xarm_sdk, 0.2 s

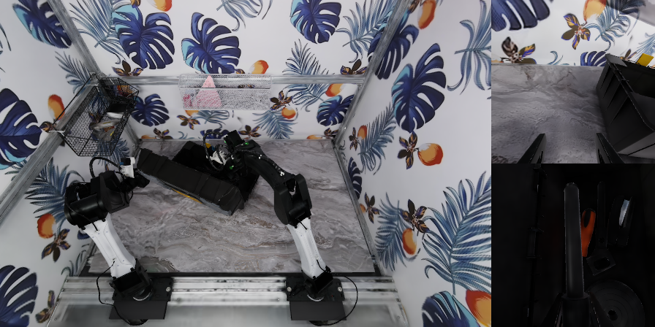R 419 51 135, 9 57 -82, 90 -40 -18, 24. L 488 406 82, 88 -44 -19, -38 -88 27, 50. Camera -125 -60 894, 63 0 -78, 0 -100 0
right.set_servo_cartesian([418.7, 50.9, 135.5, -167.4, -33.1, 58.7])
right.set_gripper_position(219)
left.set_servo_cartesian([488.4, 406.3, 81.6, 125.5, -71.0, 29.5])
left.set_gripper_position(459)

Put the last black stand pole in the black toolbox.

right.set_servo_cartesian([412.8, 64.4, 76.4, -165.8, -34.1, 61.9])
right.set_gripper_position(16)
left.set_servo_cartesian([488.3, 406.1, 81.8, 125.5, -70.9, 29.5])
left.set_gripper_position(457)
